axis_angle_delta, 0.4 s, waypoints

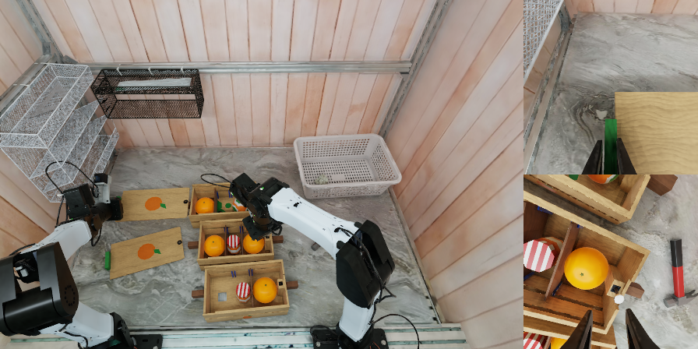R 281 -77 131, 20 -1 -98, 46 -88 10, 32. L 408 413 103, 76 6 -64, 6 -100 -2, 11. Camera -119 -62 882, 63 -1 -77, -2 -100 0

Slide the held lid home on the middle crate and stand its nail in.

right position: 0.6 -1.2 -0.4; rotation: 0.32 -0.29 -0.90 25.2; gripper: 3.1
left position: 0.0 0.0 0.0; rotation: -0.61 -0.75 -0.27 0.1; gripper: 0.4
